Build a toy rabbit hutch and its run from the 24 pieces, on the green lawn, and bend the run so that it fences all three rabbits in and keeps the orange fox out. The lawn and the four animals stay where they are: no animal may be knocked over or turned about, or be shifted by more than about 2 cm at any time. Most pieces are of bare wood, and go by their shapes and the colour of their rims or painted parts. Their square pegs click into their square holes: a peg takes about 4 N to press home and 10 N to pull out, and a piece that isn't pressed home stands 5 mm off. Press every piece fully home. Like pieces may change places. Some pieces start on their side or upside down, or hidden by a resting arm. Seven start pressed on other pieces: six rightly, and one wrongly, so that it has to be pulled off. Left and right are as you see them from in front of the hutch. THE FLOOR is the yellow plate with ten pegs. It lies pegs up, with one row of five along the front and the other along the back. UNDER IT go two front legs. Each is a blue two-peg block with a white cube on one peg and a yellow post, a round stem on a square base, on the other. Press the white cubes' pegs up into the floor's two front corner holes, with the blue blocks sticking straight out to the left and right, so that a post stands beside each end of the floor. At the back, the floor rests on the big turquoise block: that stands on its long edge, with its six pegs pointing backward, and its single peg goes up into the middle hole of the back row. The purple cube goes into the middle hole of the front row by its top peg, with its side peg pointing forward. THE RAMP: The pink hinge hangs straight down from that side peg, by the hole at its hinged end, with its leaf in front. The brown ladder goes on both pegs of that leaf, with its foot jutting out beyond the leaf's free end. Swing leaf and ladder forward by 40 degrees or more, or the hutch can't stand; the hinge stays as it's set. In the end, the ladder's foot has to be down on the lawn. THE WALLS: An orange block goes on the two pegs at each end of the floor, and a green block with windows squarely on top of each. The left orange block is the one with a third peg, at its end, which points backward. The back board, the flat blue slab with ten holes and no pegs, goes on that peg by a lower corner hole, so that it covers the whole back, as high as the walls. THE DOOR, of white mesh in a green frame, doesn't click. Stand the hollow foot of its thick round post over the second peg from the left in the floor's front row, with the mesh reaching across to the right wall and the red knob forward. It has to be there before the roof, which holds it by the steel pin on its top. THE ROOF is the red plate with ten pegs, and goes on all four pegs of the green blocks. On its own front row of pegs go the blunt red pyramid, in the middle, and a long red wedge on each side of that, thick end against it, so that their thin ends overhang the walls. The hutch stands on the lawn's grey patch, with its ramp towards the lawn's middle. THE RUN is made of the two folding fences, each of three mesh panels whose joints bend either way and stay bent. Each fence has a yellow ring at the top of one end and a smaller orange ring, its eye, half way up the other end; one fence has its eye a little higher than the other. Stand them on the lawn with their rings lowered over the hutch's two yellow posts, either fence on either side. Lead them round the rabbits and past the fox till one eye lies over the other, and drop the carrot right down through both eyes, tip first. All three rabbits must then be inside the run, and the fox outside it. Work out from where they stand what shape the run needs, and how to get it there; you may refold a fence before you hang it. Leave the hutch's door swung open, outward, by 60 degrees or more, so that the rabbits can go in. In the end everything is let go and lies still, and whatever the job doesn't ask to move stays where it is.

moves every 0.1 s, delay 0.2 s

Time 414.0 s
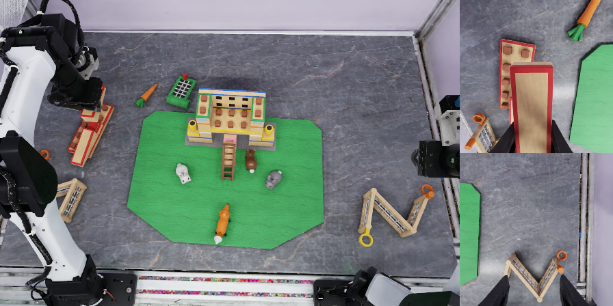C567 R599669316501591541600500498052 L413692355500600500599500483031

L492515519504509499490
L494505515504505499490
L496499511504502500490
L497499509503501500490
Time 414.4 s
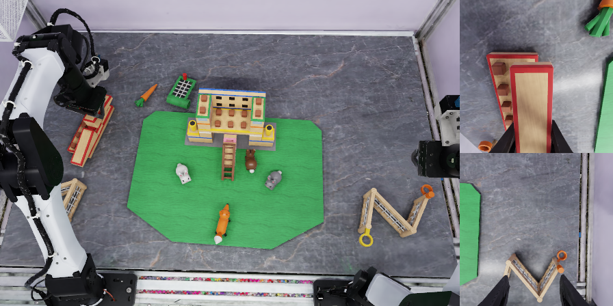C567 R599669316501591541600500498052 L411700358500600498596500471031

L498500507
L498500507
L498501506
L498502503
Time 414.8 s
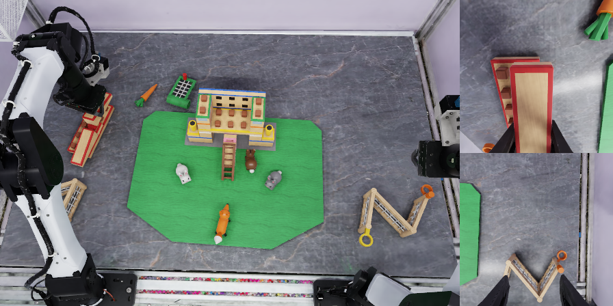C567 R599669316501591541600500498052 L411699360499600499595500470031

L499501501
hold
hold
hold
